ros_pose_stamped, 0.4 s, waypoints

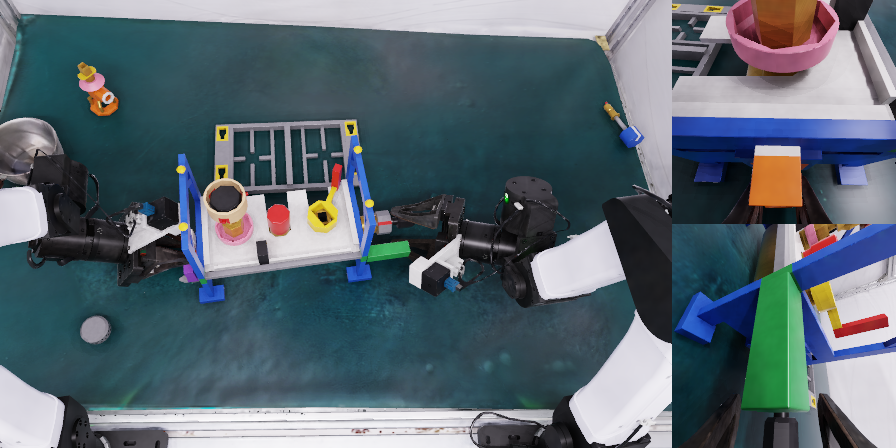R 310 -112 54, 30 92 -26, 50 8 86, 58. L 280 204 37, 13 -81 -57, -99 -15 -1, 21. Camera -14 21 724, 44 -5 -90, -2 -100 5
right_pose: {position: {x: 0.3100, y: -0.1122, z: 0.0537}, orientation: {x: -0.303, y: -0.735, z: -0.605, w: 0.045}}
right_gripper: {position: 0.0581}
left_pose: {position: {x: 0.2796, y: 0.2036, z: 0.0367}, orientation: {x: 0.672, y: -0.579, z: 0.354, w: 0.296}}
left_gripper: {position: 0.0207}

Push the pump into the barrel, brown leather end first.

right_pose: {position: {x: 0.3099, y: -0.1132, z: 0.0558}, orientation: {x: -0.301, y: -0.736, z: -0.605, w: 0.042}}
right_gripper: {position: 0.0589}
left_pose: {position: {x: 0.2795, y: 0.2036, z: 0.0367}, orientation: {x: 0.672, y: -0.579, z: 0.354, w: 0.296}}
left_gripper: {position: 0.0000}
